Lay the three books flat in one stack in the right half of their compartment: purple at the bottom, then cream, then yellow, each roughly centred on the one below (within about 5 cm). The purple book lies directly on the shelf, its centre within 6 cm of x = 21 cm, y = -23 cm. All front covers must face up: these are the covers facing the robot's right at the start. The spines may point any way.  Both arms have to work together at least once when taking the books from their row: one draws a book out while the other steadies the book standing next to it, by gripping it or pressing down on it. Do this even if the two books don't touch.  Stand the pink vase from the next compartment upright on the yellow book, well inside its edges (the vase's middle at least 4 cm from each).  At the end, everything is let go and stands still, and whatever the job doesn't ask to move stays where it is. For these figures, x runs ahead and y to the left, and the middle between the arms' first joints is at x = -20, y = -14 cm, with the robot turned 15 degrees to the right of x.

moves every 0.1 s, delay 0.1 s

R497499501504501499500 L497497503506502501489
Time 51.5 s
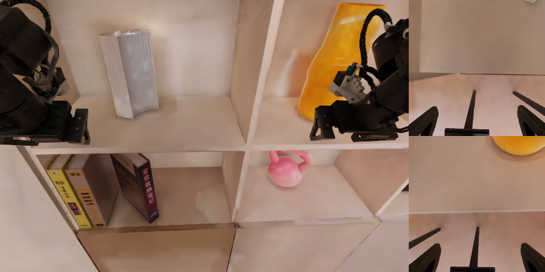C537 R570575344494588546600502507094 L428573334494588547599501511094

R493498503508502498500 L493495506512504501489
R479503499512500499500 L491494505516506502479
R469504494516499501500 L490488503521507501484
R474501495515500502500 L494484503519506501491
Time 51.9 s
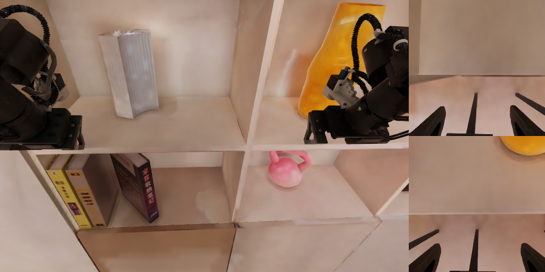C537 R564579342494586551599501511094 L425576334494585553600502508069

R474500497515500503495 L495485504517506501484
R472503499515500504495 L495488506516506502484
R465510495515498504500 L492492505515505503491
R464509494515497505500 L492491503515505503484
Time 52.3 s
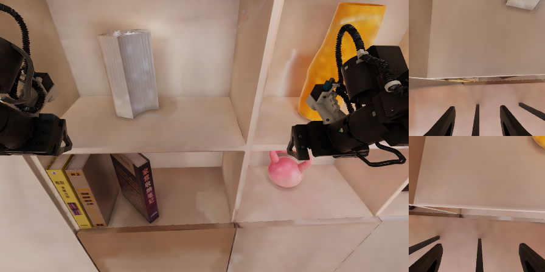C537 R555582339489581558599501516090 L423576333495579561600502505053

R465505497517498506500 L493487503517505503484
R465505499517498507500 L493487503517505503491
R477501503513500506500 L496487504514505502500
R476499505513500507494 L496486505514505502484
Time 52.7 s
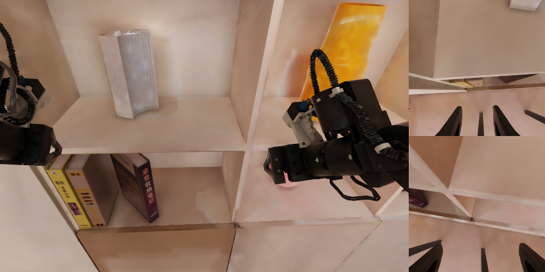C537 R542589335481574565596502527090 L420577332495573568600504503037

R472500506513498507494 L497487505515505503484
R462506501513495508500 L495489503516505503492
R472501502511497507500 L497486503514505503500
R472500506511498508500 L496484503516505503486
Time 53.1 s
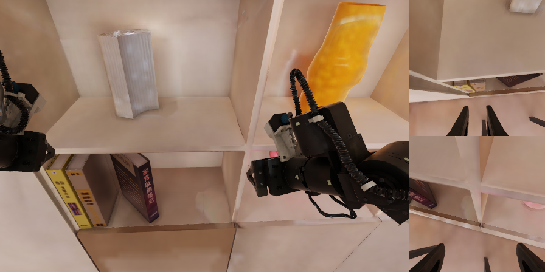C537 R532593333473568568594503534084 L418578332495567574600506501021

R470501507512497508500 L497485504517506504486
R462508505511494507500 L495488502518506505494
R469504505510496507500 L497485502517505505500
R468503508510495507494 L497484503518505505494
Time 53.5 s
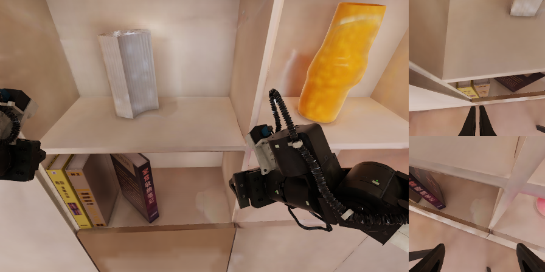C537 R522599333465563570591503542084 L416580331496560580600508499005

R466505509511493506494 L496486502519505505494
R460510508511490505500 L493489500520505506500
R456510506511488506500 L495488499518505506500
R454506506511486508500 L498485500516505505500
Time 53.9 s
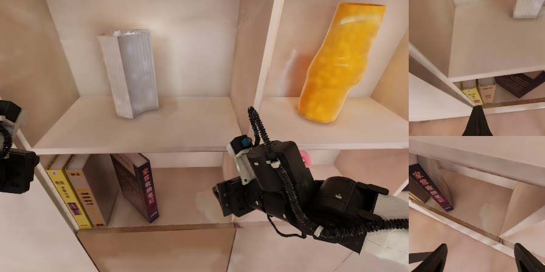C537 R512605333458559569586503550079 L413582330495551586599511500000

R459501505510486509500 L501483502514504505500
R458500506512486511500 L500487502508502503500
R456502506513486511500 L499491502503500501500
R455506506514486511494 L499491503
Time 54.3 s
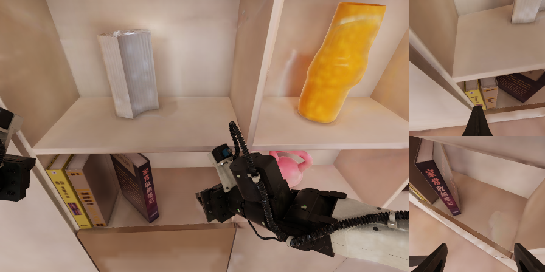C537 R502611335449553568581502559079 L412581329495545589599513499000

R456504506514487512494 L499491503503500501500
R457499507515488513495 L499489502504500501500
R458496506516488514500 L499488501504500501500
R459496506516489514500 L499488501504500501500
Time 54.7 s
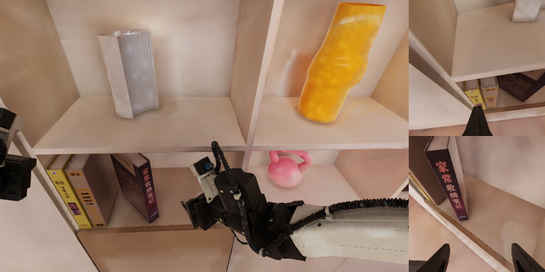C537 R491620337441546566574501567072 L412582329495546589599513499000

R460497505516490514500 L499488501504500501500
R457491508517491516500 L499488501504500501500
R454485511518491519500 L499488501504500501500
R455488511518492519500 L499488501504500501500
